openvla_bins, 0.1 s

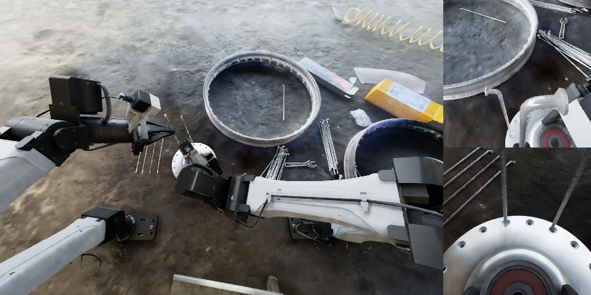R -88 46 505, -47 -35 81, 81 -54 23, 61. L -138 -43 421, 83 -4 55, 31 86 -40, 2. Camera 565, 0 -41 -91

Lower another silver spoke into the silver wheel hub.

128 128 128 128 128 128 137 128 128 129 128 128 128 0
